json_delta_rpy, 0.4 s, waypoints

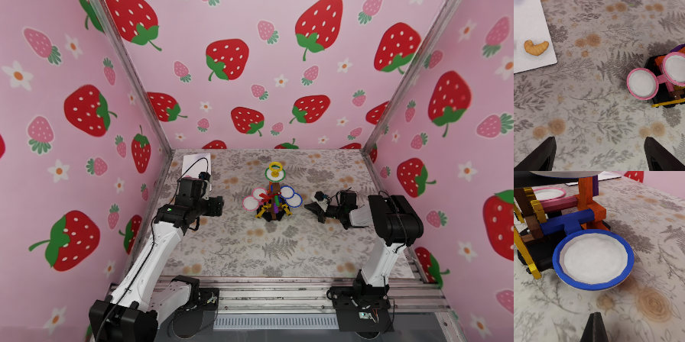R 360 -170 31, 42 83 -38, 89 -45 1, 0. L 290 234 200, 62 -22 -75, -18 -97 13, 80. Camera -118 62 886, 63 0 -78, -1 -100 -1

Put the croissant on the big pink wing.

{"left": {"position": {"x": 7.2, "y": 41.0, "z": -1.8}, "rotation": {"roll": 8.5, "pitch": 11.7, "yaw": -15.3}}}
